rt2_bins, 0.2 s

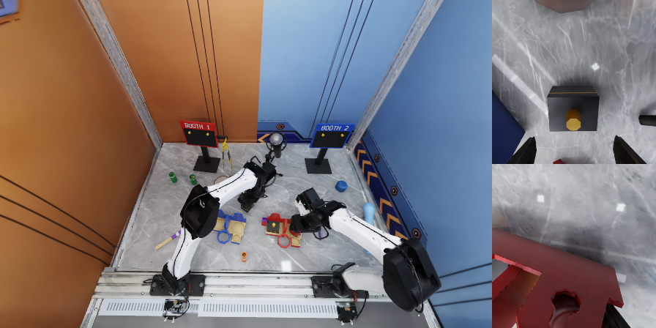R 211 -170 54, 15 24 -96, 12 -97 -23, 52. L 324 32 70, 10 10 -99, 78 -63 1, 67. Camera -122 41 892, 63 1 -78, 1 -100 -1

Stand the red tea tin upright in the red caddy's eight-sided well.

0 129 125 126 127 128 128 132 128 128 128 128 128 128 73
